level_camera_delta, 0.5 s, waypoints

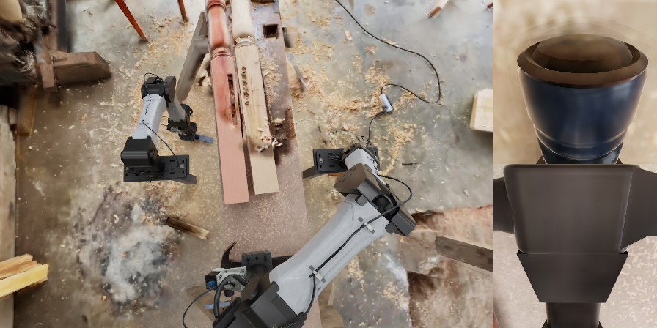R 23 613 -169, -4 100 -1, -10 0 99, 22. L -298 1240 342, 1 100 0, 21 0 98, 33. Camera 1257, 0 99 15, 100 0 0

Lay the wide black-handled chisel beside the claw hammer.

R509545501502501494478 L499500503499500501467
